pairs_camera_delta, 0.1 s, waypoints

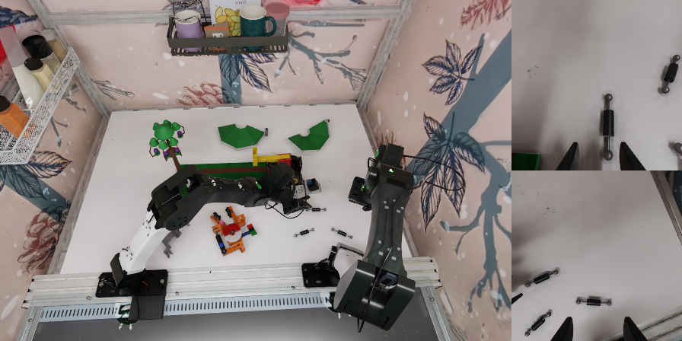R 317 84 823, 12 27 96, 92 33 -21, 41. L 177 108 946, 81 27 52, 8 84 -54, 34. Camera 893, 0 -55 -83

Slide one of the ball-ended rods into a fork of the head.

R: position x=+1 y=+2 z=+0 rotation rx=-0.1 ry=-0.5 rz=-0.2 grip=-1 | L: position x=+5 y=+4 z=-9 rotation rx=+0.6 ry=+1.8 rz=+1.3 grip=+1
